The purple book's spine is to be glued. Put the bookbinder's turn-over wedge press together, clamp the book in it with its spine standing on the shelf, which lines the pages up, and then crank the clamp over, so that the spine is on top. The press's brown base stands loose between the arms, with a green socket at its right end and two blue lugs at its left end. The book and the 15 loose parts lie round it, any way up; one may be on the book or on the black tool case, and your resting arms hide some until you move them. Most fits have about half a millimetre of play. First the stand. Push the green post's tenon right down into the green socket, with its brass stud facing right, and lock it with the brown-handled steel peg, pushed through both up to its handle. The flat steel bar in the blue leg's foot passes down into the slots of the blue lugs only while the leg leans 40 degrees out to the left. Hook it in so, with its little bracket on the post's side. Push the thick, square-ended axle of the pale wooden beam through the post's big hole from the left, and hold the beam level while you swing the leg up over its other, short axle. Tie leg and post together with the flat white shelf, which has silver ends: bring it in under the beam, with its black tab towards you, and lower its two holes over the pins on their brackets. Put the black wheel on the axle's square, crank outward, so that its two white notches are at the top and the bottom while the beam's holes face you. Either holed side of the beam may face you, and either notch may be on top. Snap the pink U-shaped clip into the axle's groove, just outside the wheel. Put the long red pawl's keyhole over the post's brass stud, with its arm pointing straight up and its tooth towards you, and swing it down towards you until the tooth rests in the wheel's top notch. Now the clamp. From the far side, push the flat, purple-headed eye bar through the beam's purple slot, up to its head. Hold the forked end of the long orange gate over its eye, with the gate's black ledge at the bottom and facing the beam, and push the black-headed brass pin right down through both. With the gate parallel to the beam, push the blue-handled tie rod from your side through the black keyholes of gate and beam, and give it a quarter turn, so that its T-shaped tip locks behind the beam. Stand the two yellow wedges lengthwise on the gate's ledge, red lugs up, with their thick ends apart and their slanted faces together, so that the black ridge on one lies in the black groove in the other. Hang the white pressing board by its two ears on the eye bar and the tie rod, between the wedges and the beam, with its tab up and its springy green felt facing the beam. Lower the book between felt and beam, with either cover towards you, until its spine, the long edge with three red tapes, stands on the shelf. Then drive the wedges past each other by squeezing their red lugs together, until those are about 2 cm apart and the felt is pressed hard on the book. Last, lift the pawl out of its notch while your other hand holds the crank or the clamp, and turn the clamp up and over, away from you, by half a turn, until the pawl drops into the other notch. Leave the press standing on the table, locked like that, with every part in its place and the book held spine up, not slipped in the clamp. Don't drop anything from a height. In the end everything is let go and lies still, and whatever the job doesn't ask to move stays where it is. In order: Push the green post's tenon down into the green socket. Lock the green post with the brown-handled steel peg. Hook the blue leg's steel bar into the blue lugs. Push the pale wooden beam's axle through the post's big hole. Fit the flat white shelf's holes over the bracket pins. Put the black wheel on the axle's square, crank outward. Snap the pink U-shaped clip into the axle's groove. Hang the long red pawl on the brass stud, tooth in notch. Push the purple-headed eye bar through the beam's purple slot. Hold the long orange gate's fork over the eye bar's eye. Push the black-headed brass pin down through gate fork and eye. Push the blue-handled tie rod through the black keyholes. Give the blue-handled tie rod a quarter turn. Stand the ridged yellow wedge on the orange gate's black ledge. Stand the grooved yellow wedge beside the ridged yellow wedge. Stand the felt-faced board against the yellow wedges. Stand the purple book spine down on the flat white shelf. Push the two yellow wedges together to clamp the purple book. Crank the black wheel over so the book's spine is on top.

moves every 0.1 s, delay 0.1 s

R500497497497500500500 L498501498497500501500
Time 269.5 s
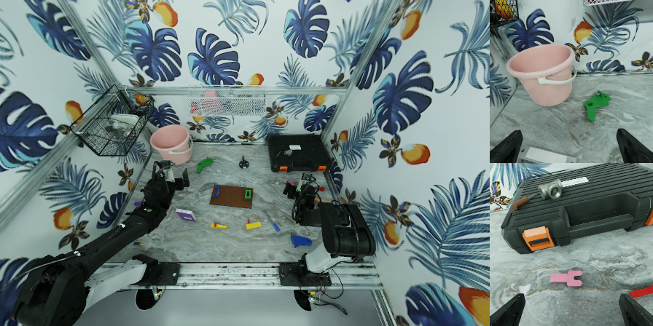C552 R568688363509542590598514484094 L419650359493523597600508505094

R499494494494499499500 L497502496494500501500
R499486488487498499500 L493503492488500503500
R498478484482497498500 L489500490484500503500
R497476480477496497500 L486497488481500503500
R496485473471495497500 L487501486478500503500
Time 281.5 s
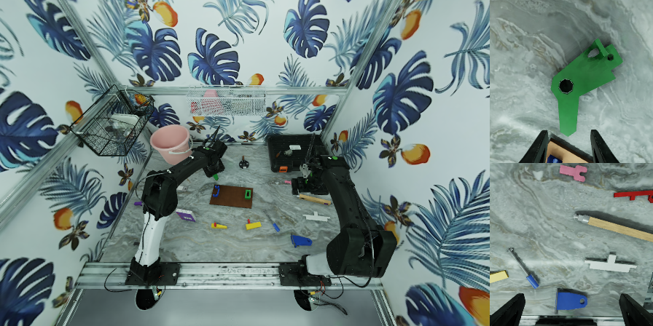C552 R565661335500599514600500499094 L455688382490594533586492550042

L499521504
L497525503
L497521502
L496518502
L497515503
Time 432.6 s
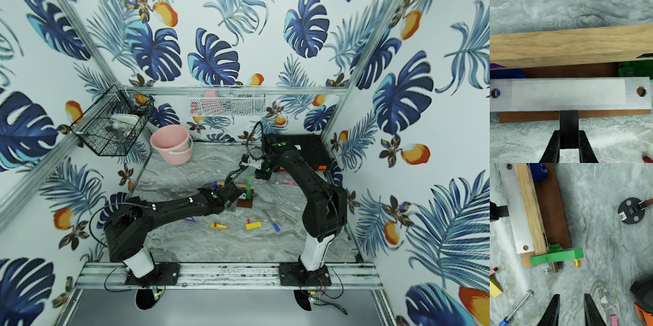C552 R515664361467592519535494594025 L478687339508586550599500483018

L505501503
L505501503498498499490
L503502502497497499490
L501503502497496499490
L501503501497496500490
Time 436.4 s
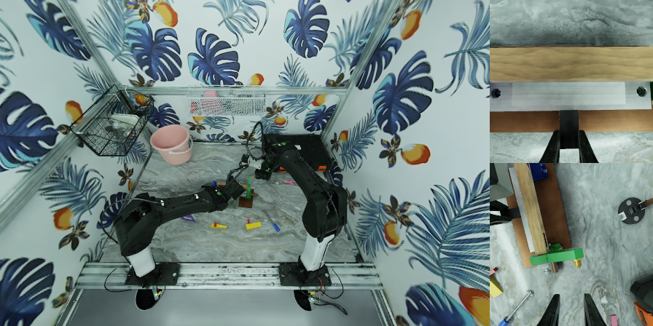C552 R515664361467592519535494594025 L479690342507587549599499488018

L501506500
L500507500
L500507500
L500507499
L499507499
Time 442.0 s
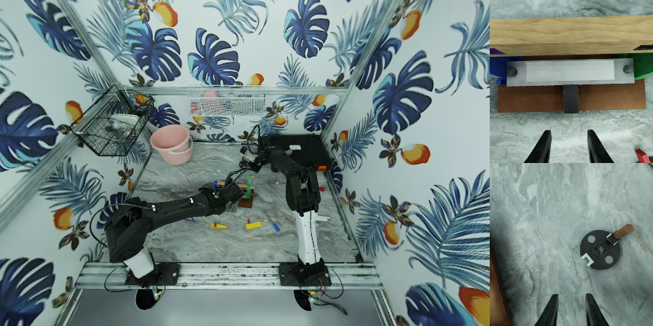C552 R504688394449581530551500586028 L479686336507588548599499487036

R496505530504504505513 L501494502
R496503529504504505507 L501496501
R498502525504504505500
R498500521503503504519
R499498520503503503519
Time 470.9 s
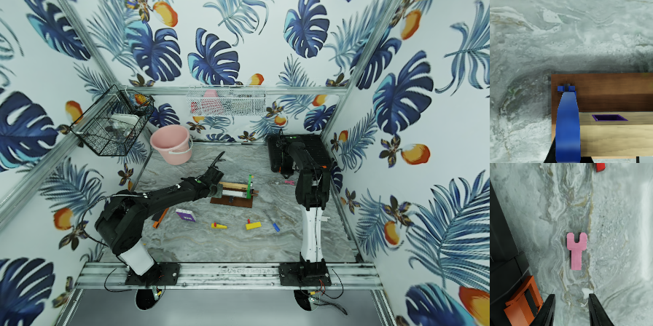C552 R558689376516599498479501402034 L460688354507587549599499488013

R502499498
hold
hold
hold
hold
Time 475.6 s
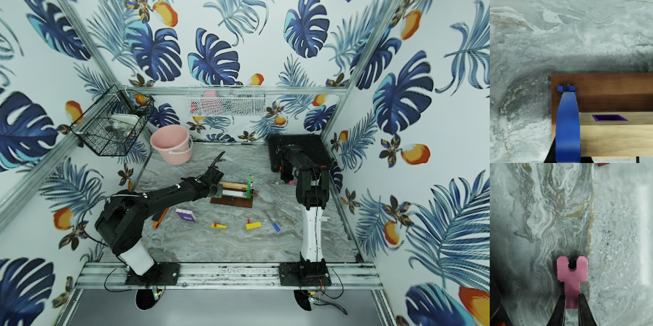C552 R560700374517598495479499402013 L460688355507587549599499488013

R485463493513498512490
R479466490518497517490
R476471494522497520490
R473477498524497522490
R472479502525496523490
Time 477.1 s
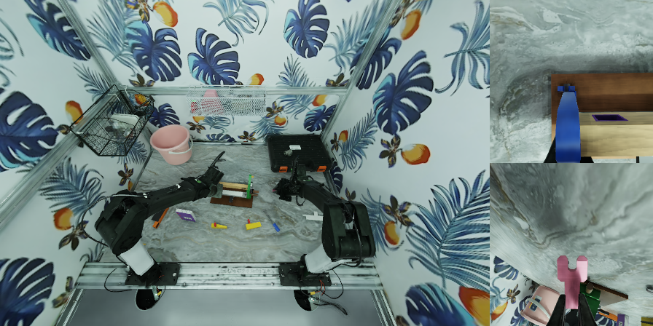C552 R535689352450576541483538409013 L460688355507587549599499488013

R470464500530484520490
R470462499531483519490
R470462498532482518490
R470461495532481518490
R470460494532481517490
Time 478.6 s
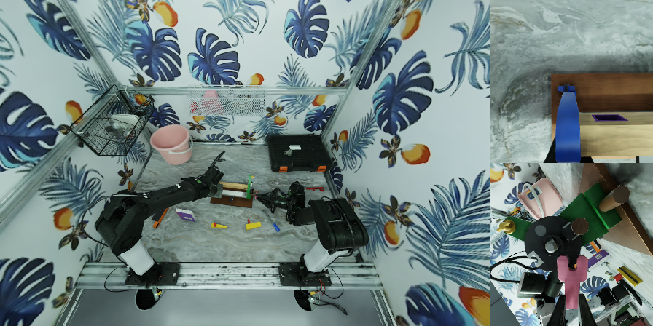C552 R512678339407516532493581442013 L460688355507587549599499488013

R491482497513493504490
R492485500511494503490
R492488503510495503490
R492488506509495503490
R493486505510496503490
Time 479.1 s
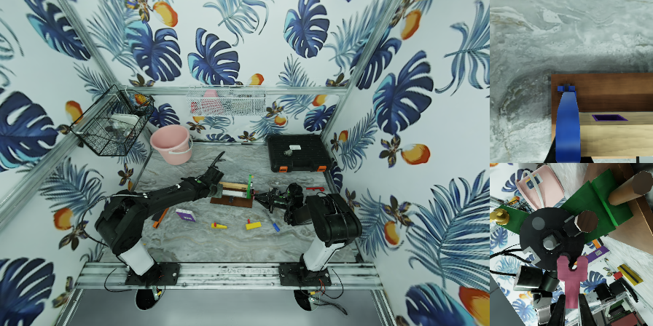C552 R510679339405513529494583444013 L460688355507587549599499488013

R494483503510496502490
R495483501510496502490
R496484501509497502490
R496484501509497502490
R496485500509497502490
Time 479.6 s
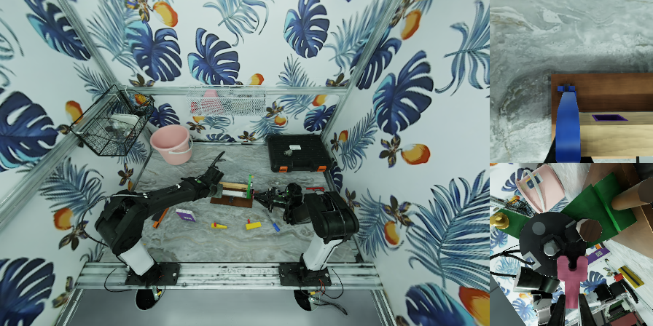C552 R509678340405512529494584445013 L460688355507587549599499488013

R497486500508497502490
R498489500506498501490
R499493500504498501490
R499496500
R500497500
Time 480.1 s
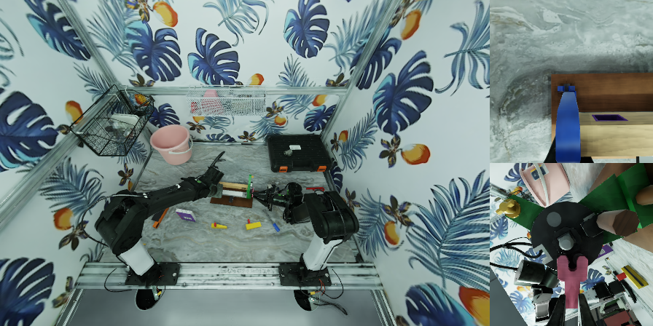C552 R508675340404508527494587451013 L460688355507587549599499488013

hold
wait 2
R500501502
R500502504
R500502506
R500504506
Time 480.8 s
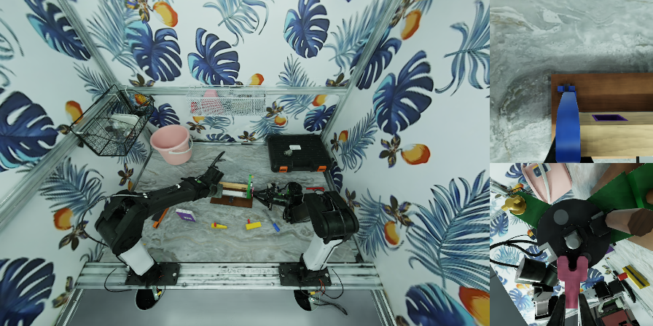C552 R508674341404507527494588453013 L460688355507587549599499488013

R499506504
R498508502
R497509501
R496508502
R497508502
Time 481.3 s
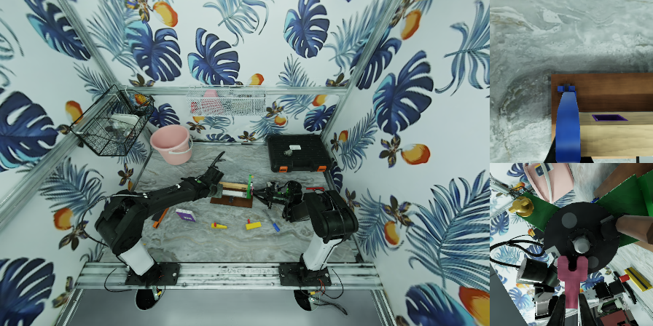C552 R508673342404507526494588454013 L460688355507587549599499488013

R497508502
R497508503498501500490
R497509503
R498509504
R498509504497501500490
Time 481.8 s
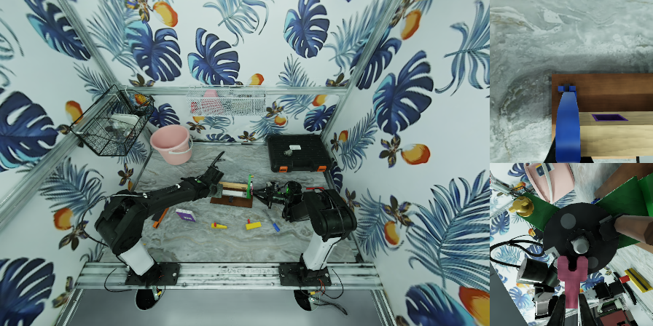C552 R508674342404506527493589455013 L460688355507587549599499488013

R499509505497501499490
R499510505496501499490
R500510506496501499490 L501501498
R500511506496501499490 L501501498
R500512507496501499490 L501501498
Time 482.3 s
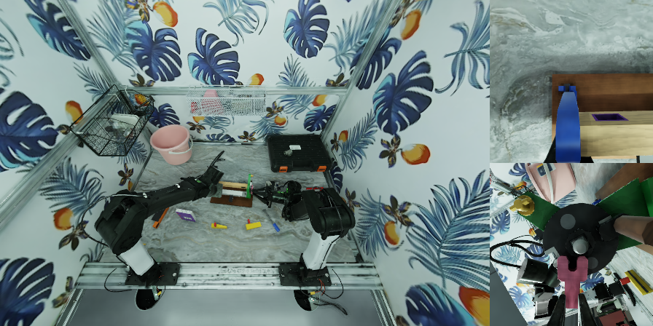C552 R508674343404506526493589455013 L460688355506587549599499489013

R501512507496501499490 L501501498
R501513507496502499490 L502501497
R501512506496502499490 L502501497
R501511506496501499490 L502501497
R501510506497501499490 L502501498
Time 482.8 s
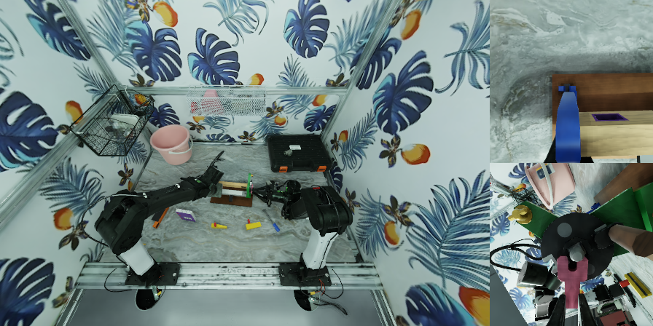C552 R508675345404506526493589454013 L460688355506587549599499489013

R501510507497501499490 L502501498
R501511507497502499490 L502501498
R501510507497502499490 L501501498
R501510507497503499490 L502501498
R501508506498503499490 L502501498
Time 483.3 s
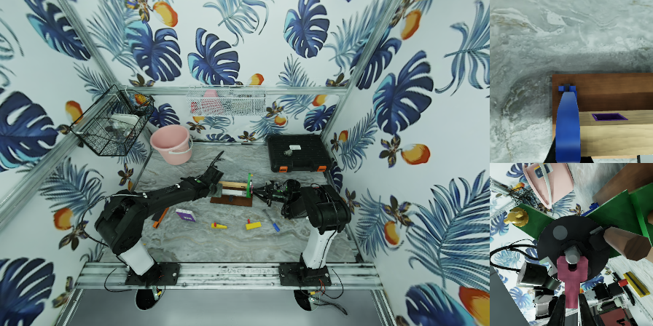C552 R508676345403506525494588454013 L459688355506587549599499489013

R501508506498503499490 L502501498
R501508506498503499490 L501501498
R501508506497503499490 L501501498
R501508506497503499490 L501501498
R501508506497503499490 L501501498
R501508506497503499490 L501501498
R501508506497503499490 L501501498
R501508506497503499490 L501501498
R501508506497503499490 L501501498
R501508506497503499490 L501501498
R501508506497503499490 L501501498
R501508506497503499490 L501501498
R501508506497503499490 L501501498
R501508506497503499490
R501508506497503499490
R501508506497503499490
R501507507496503499490 L501502498
R501507507494503499490 L500502498
R501505507491502500490 L500503498500501501490
R501504508488502500490 L500504497499502501490
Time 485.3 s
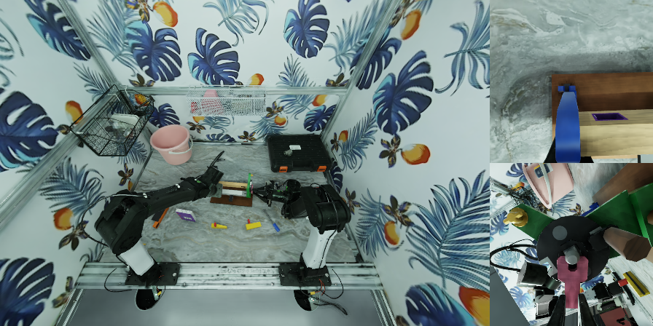C552 R508676345403506524493588453013 L460688355506587550599499489013

R500503508485502500490 L500505497
R500502508483502500490 L500505497
R500502508482502500490 L500505497
R500502508482502501490 L500505497
R499502508483502500490 L500505497
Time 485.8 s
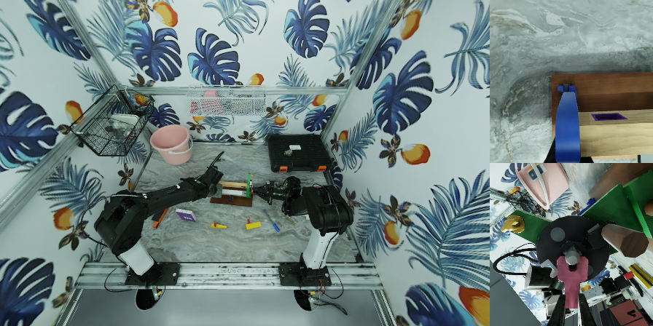C552 R508674346402507521493581441013 L460688355506586550599499489013

R499503508484503500490 L500505497
R499505508487503499490 L500505497
R499508508491503499490 L500505497
R499509508493503499490 L500505497
R499510508494504499490 L500505497
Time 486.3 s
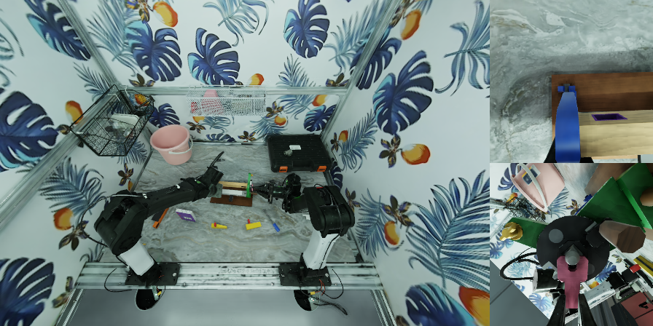C552 R509674347402507519493575434013 L460688355506586550599499489013

R499512509495504498490 L500505497
R499513509496504498490 L500505497
R499514510496504498490 L500505497
R499515510496504498490 L500505497
R499514510496504498490 L500505497
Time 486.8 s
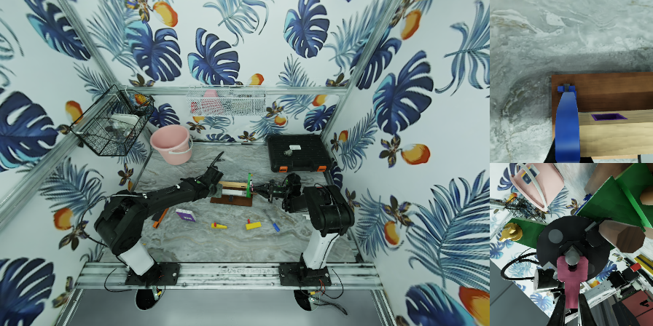C552 R509673347402507518493574434013 L460688355506586550599499489013

R499514509495505498490 L500505496
R499514509495505498490 L500505496
R499514509495505498490 L500505496
R499514509495505497490 L500505496
R499514509495505497490 L500505496
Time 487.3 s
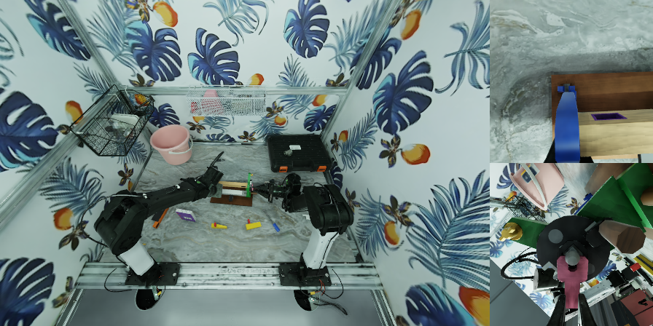C552 R509674347402506518493575434013 L459688355506586550599499489013

R499514509495505497490 L500505496
R499514509495506497490 L500505496
R499514509495506497490 L500505496
R499514509495506497490 L500505496
R499514509495506497490 L500505496
R499514509495506497490 L500505496
R499514509495506497490 L500505496
R499514509495506497490 L500505496
R499514509495506497490 L500505496
R499514509495506497490 L500505496
R499514508495506497490 L500505496
R499514508495506497490 L500505496
R499514509495506497490 L500505496
R500513508496505498490 L500505496
R501511507496505498490 L500505496
R501509506497505498490 L500505496
R502507506497504499490 L500505496
R503506506498504499490 L500505496
R503504505498504499490 L500505496
R503504505498504499490 L500505496
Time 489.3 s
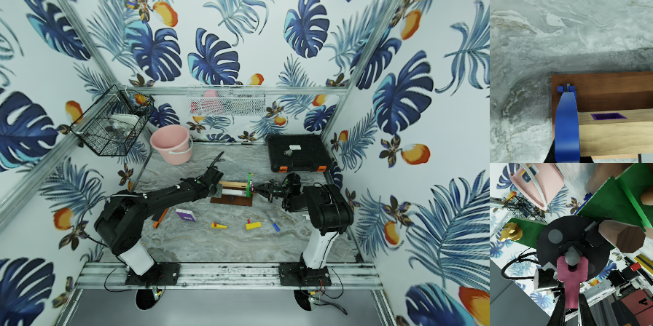C552 R509673348402506518493574433013 L460688355506586551599500488013

R503504505499504499490 L500505496
R503505506498504499490 L500505496
R503506506498504499490 L500505497
R504507507498505499490 L500505497
R504508508498505499490 L500505497
R504509508497505498490 L500505497
R504510509497506498490 L500504497
R504510510497506498490 L500504497
R505511511497506498490 L500504497
R505512511497507498490 L500504497
R505513512496507498490 L500504497
R505513512496507498490 L500504497
R505514513496508497490 L500504497
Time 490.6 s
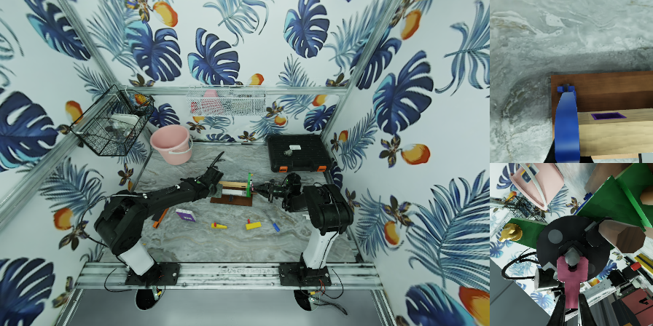C552 R509673348402506517493574433013 L460688355506586551599500488013

R505514513496508497490 L500504497
R505514513496508497490 L500504497
R505514513496508497490 L500504497
R505514513496508497490 L500504497
R505514513496508497490 L500504497
R505514513496508497490 L500504497
R505514513496508497490 L500504497
R505514513496508497490 L500504497
R505514513496508497490 L500504497
R505514513496508497490 L500504497
R505514513496508497490 L500504497
R505514513496508497490 L500504497
R505514513496508497490 L500504497
R505514513496508497490 L500504497
R505514513496508497490 L500504497
R505514513496508497490 L500504497
R505514513496508497490 L500504497
R505512511496508497490 L500504497
R504511510497508497490 L500504497
R504509508497508497490 L500504497
R503508507497508497490 L500504497
R502506506498508497490 L500504497
R502505504498507497490 L500504497
R501503503499507497490 L500504497
R501502502499507497490 L500504497
R501501501500506497490 L500504497
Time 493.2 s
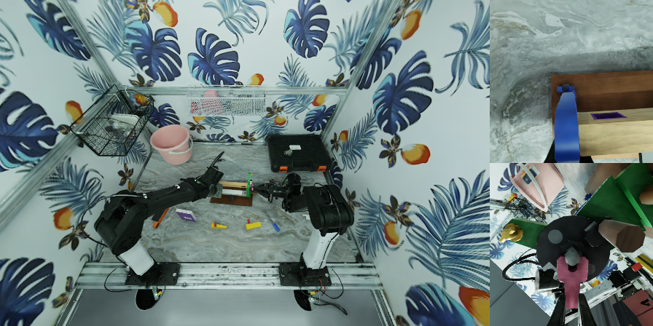C552 R509673348402507519492573433013 L460688355506586551599500487013

R500501501501505498490 L500504497
R501501500501504498490 L500504497
R501501500501503498490 L499504497
R501501501501504498490 L499504497
R502502501501504498490 L499504497
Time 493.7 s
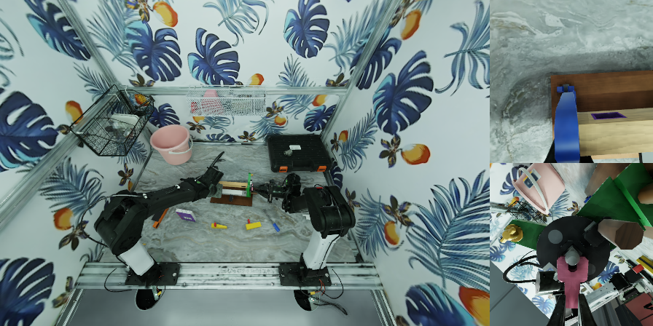C552 R508673348403508521491573432013 L460688355506586551599500487013

R502503502501504498490 L500504497
R503505503500504498490 L500504497
R503506505499504498490 L499504497
R504507506498504498490 L499504497
R505508506497505498490 L499504497
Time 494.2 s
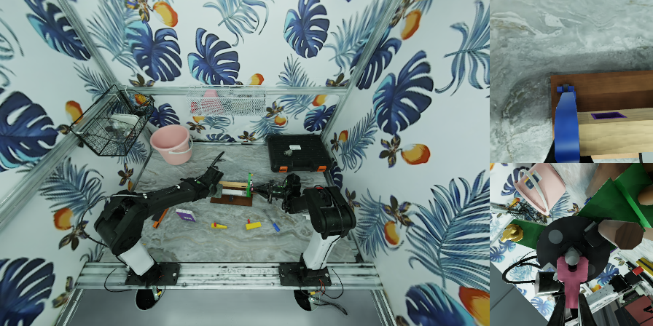C552 R508673347403509522491574433013 L460688355506586551599500487013

R505509507497505498490 L499504497
R506510508496506498490 L499504497
R506511509496506498490 L499504497
R507512510495507498490 L499504497
R507513511495507498490 L499504497
R508515512494508497490 L499504497
R508516512494508497490 L499504497
R508517513494509497490 L499504497
R507515511495507498490 L499504497
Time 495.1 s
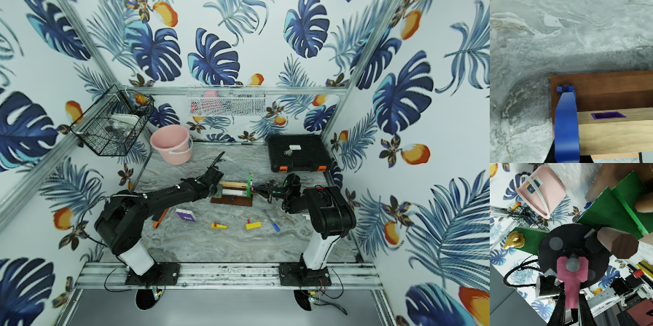C552 R509675349404511526490573432013 L460688355507586551599500486013

R507514509495506498490 L498504498
R507515510495506498490 L497504498
R507515510495506498490 L497504498
R507516510494506498490 L497504498
R507516510494506498490 L497504498
R507516511494506498490 L497504498
R507516511495506498490 L497504498
R507516510495506498490 L497504498
R507515510494507498490 L497504498
R507515510494507498490 L497504498
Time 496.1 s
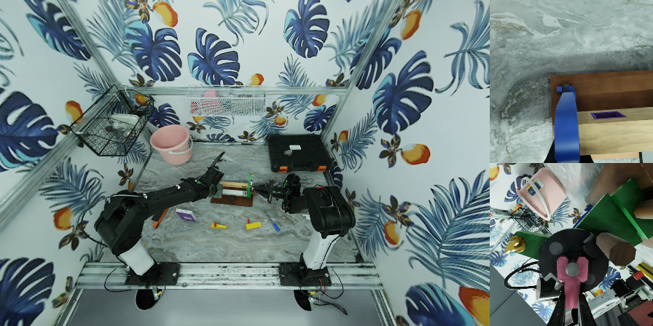C552 R509675349404510525490573433013 L460688355507586551599501486013

R507515510494507498490 L497504498
R507515510494507498490 L497504498
R507515510494507498490 L497504498
R507515510494507498490 L497504498
R507515510494507498490 L497504498
R507515510494507498490 L497504498
R507515510494507498490 L497504498
R507515510494507498490 L497504498
R507515510494507498490 L497504498
R507515510494507498490 L498504498
R507515510493507498490 L497504498
R506512508495506498519 L498503498499499500490
R505510507496504499519 L498502499
R503507505497503499516 L499502499
R501500498499499501500 L498501500
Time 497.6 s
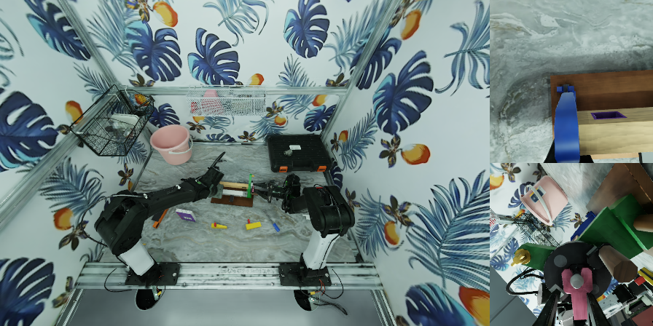C552 R510677351405512529488572432031 L461688355508586551599501484013

R499495496501497501500 L496501501500498500490
R498493494502496502500 L496500501
R499493495502496502500 L496500501
R500494496502497502500 L497500501
R500494496502497502500 L496500501
R500494496502497501500 L496500501
R500494496501497501500 L496500501
R500495496501497501500 L496500501
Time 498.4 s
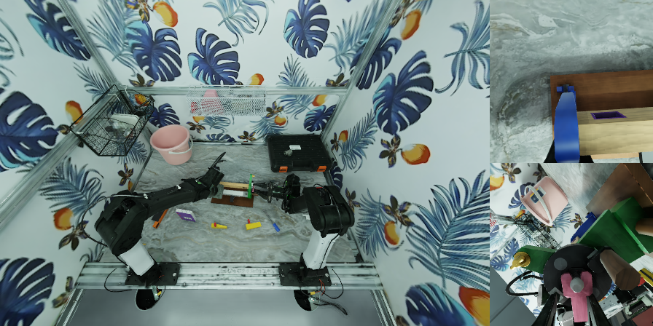C552 R509677351405512529488573432031 L461688355508586551599501484013

R500495496501497501500 L496500501
R500495496501497501500 L496500501
R499495497 L496500501
R500496498 L496500501
R500498499 L496500501
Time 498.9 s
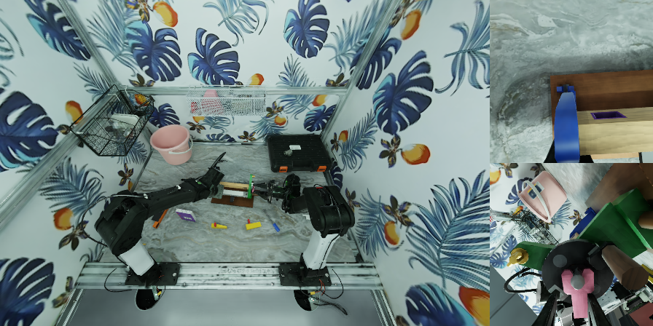C552 R509676349404511526490573433031 L461688355508586551599501484013

L496500501
L496500501
L496500501
L497500501
L497500501
L497500501
L497500501
L497500501
R504500500 L497500501
R509499499 L497500501
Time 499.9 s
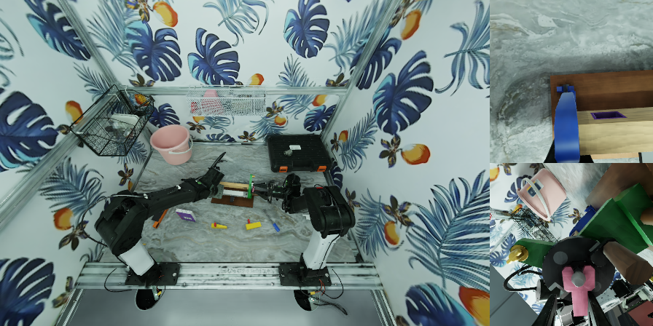C552 R509675349404511526490573433031 L461688355508586551599501484013

R511499498 L497500501
R511498496 L497500501
R515499492 L497500501
R521500489 L497500501
R523502489501498498500 L497500501
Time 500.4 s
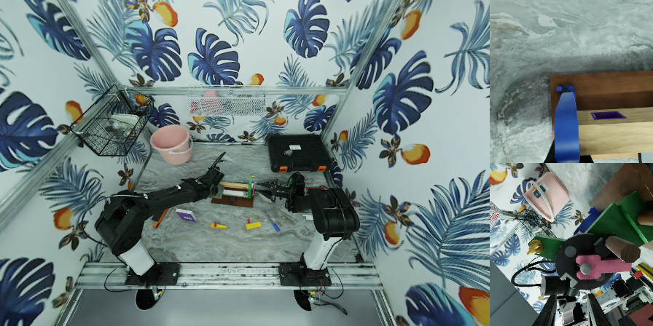C552 R516673350405510528489575434031 L461688355508586551599500484013

R520504488502498496500 L497500501
R514507490505498493500 L497500501
R512508493507499491500 L497501501
R513509496510500488500 L497500501
R516511497512502485500 L497500501
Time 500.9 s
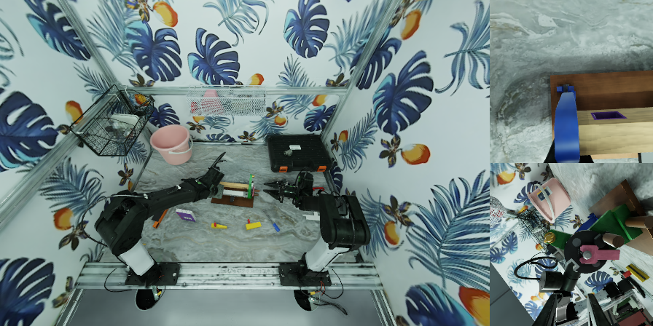C552 R524673349406515530495581442031 L461688355508586551599500484013

R518512499514503482500 L497500501
R520514500515504480500 L497500501
R521514501516505479500 L497500501
R522515501516505479500 L497500501
R522514502516504479500 L497500501
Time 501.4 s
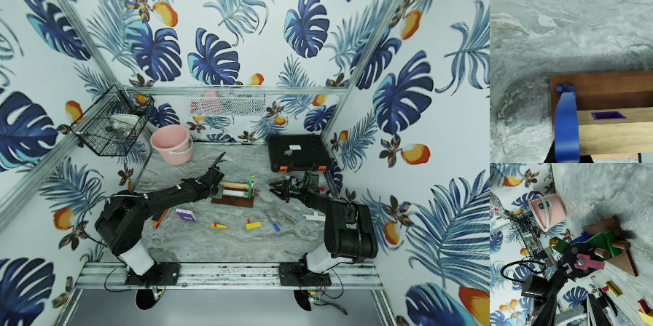C552 R532674350413528541511591461031 L461688355508586551599500484013

R523513502516504478500 L497500501
R523513503515502478500 L497500501
R523512503515501477500 L497500501
R523512503514500476500 L497500501
R523511504514499475500 L497500501
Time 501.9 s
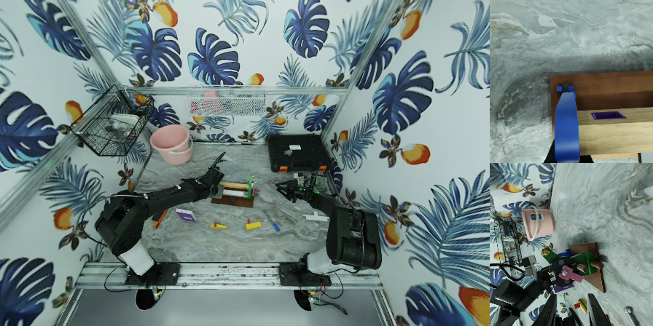C552 R541677352424540551534592480031 L461688355508586551599500484013

R523510504512497475500 L497501501
R523510504511495474500 L498500501
R523510503509494473500 L497500501
R523512501508494473500 L497500501
R516511498504495481500 L497500501
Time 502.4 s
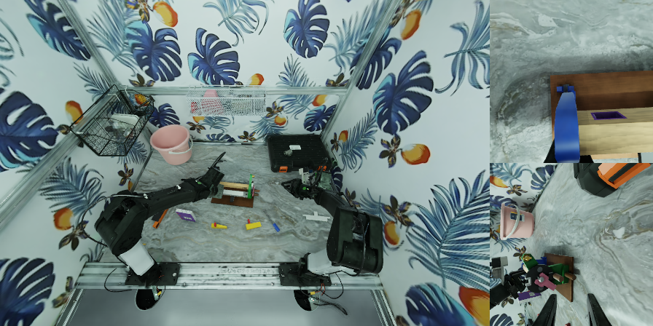C552 R550677355435552556561579497031 L461688355508586551599500484013

R515511497503495482500 L498500501
R514510498503496483500 L498500501
R514508500503496483500 L498500501
R510507499502497488500 L497500501
R509505500502498489505 L498500500
